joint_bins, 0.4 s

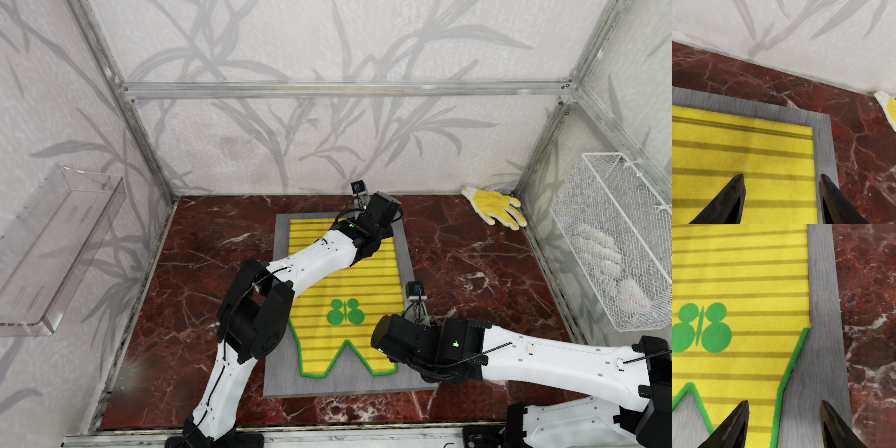R joints 71 73 54 -50 34 61, 189 -87 163, 63 7 -77, 3 -100 -6, 52. L joints -43 124 104 -20 -25 -43, 484 -42 177, 80 -15 -58, 5 -95 31, 51. Camera -145 65 897, 65 -2 -76, -2 -100 0

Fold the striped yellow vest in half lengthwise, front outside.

138 137 134 122 128 143 140 125 145 152 122 129 126 139
